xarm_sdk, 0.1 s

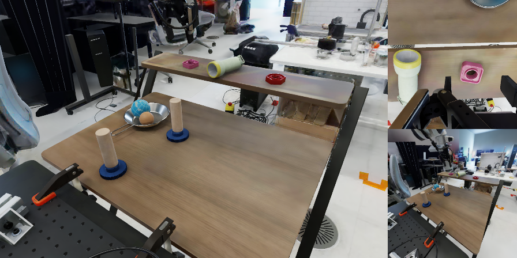R 741 159 227, 27 2 -96, -4 100 1, 63. Camera 185 -321 401, 65 53 -55, 61 -79 -4
arm.set_servo_cartesian([740.5, 159.0, 226.6, 179.4, 16.0, -178.1])
arm.set_gripper_position(622)

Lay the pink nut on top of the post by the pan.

arm.set_servo_cartesian([777.8, 168.7, 210.2, 179.8, 12.5, -183.9])
arm.set_gripper_position(628)
